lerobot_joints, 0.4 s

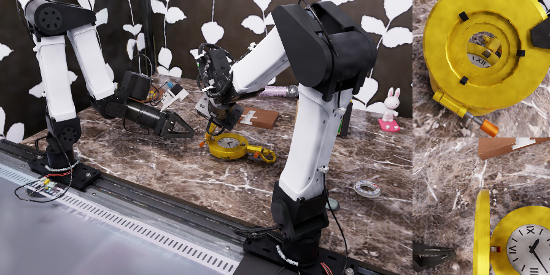R joints 58 84 44 0 20 52, 255 -3 122, 67 42 -62, 13 -88 -46, 10. L joints -25 91 13 52 39 -6, 240 74 63, 35 -86 -36, -78 -48 39, 80. Camera -500 -400 527, 76 44 -48, 49 -87 -1
{"right_j1.pos": 58.0, "right_j2.pos": 83.7, "right_j3.pos": 43.5, "right_j4.pos": -0.3, "right_j5.pos": 20.2, "right_j6.pos": 51.5, "right_grip.pos": 11, "left_j1.pos": -24.6, "left_j2.pos": 91.1, "left_j3.pos": 12.6, "left_j4.pos": 52.4, "left_j5.pos": 39.4, "left_j6.pos": -6.2, "left_grip.pos": 85}

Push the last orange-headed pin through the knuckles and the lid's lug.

{"right_j1.pos": 58.0, "right_j2.pos": 83.7, "right_j3.pos": 43.5, "right_j4.pos": -0.3, "right_j5.pos": 20.2, "right_j6.pos": 51.5, "right_grip.pos": 0, "left_j1.pos": -18.3, "left_j2.pos": 100.7, "left_j3.pos": 19.9, "left_j4.pos": 48.7, "left_j5.pos": 55.4, "left_j6.pos": 22.4, "left_grip.pos": 87}
